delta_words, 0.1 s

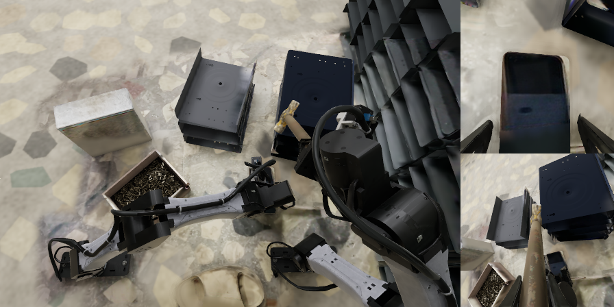R 164 484 231, -10 62 78, 90 39 -20, 24. L 107 843 246, 19 85 49, 98 -21 -1, 91. Camera 875, 1 91 40, 100 -1 0

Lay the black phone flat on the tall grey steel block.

R right 0 close 24 L down 5 away 4 cw 1 tipleft 1 open 1
